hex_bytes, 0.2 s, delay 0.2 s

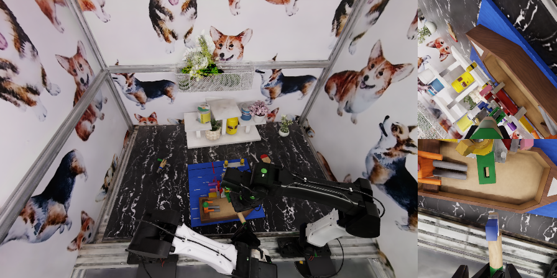R 107 672 263, -12 99 11, 95 8 29, 28. L 126 737 203, 25 53 81, -60 74 -30, 17. Camera 863, -1 75 66, 100 2 0

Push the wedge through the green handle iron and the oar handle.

7F47EF83E7D58427A9AD480380B80C7FB7F5814FFF
